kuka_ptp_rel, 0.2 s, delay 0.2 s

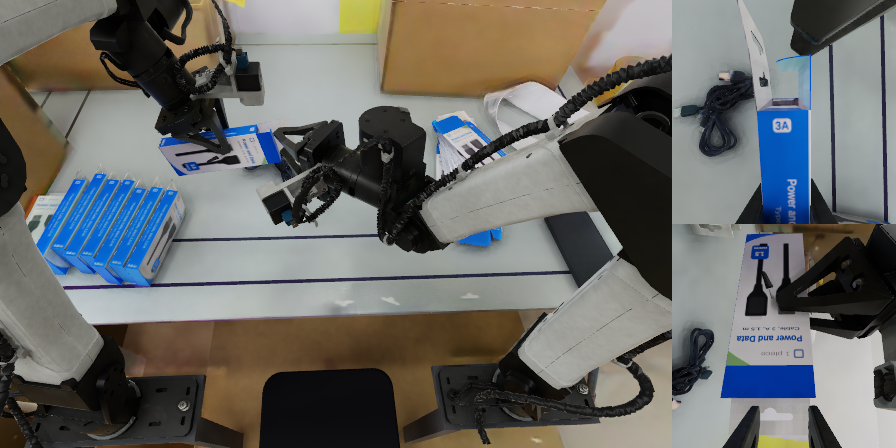R joints 39 94 33 53 -12 -95, 325 43 164, 62 77 -14, 5 14 99, 32. L joints -9 107 95 -76 25 80, 341 137 155, -3 -42 -91, -100 0 4, 22. Camera -75 -8 554, 55 -4 -83, -4 -100 2

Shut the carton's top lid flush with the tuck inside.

R: PTP_REL {A1 0.28, A2 1.06, A3 1.15, A4 -0.07, A5 0.29, A6 0.05}
R: GRIP(30.5)
L: GRIP(19.3)
